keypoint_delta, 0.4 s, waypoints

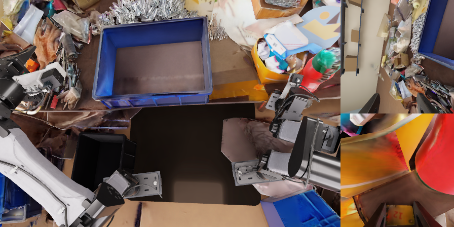R 325 863 297, 25 66 71, 94 1 -33, 41. L -360 457 263, 20 41 89, 20 87 -44, 51. Camera 873, -11 96 26, 99 11 0

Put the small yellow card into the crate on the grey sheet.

R498504496503508492486508500 L500500500501504498499497502
